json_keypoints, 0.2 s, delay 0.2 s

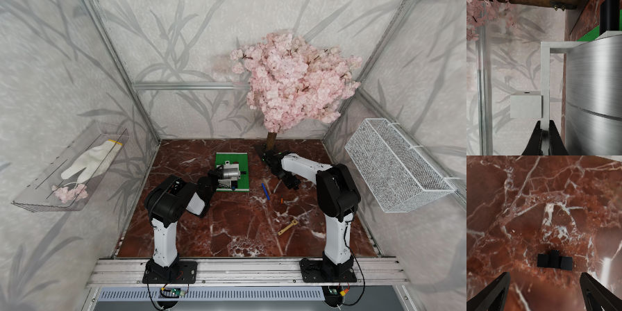R 391 -250 76, 22 -62 -75, -95 -32 -1, 73. L 434 117 114, 93 -37 -7, -9 -1 -100, 8. Camera -54 58 797, 64 0 -77, -1 -100 0
{"right": {"points": [364.0, -175.5, 166.4, 434.7, -235.3, 77.1, 347.1, -265.3, 75.9]}, "left": {"points": [322.8, 160.9, 122.6, 432.8, 116.6, 99.8, 435.2, 117.0, 127.5]}}

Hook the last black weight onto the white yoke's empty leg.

{"right": {"points": [362.0, -190.5, 147.0, 427.1, -263.5, 63.3, 336.4, -285.1, 63.4]}, "left": {"points": [322.8, 160.9, 122.7, 433.2, 116.6, 103.7, 434.9, 116.9, 123.6]}}
